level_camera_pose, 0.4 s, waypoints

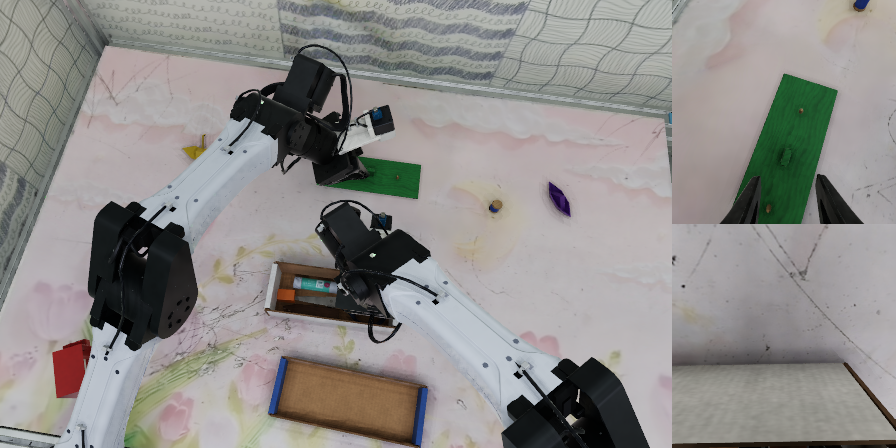R 61 742 155, 2 100 8, 99 -1 -14, 24. L 44 709 380, 62 77 12, 20 -1 -98, 41. Camera 767, 1 94 35, 100 -1 0
R515685289502600508599499486024 L511677345562577512520499402041

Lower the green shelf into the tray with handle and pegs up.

R517665291501599510599501484023 L511677345562577512520499402042
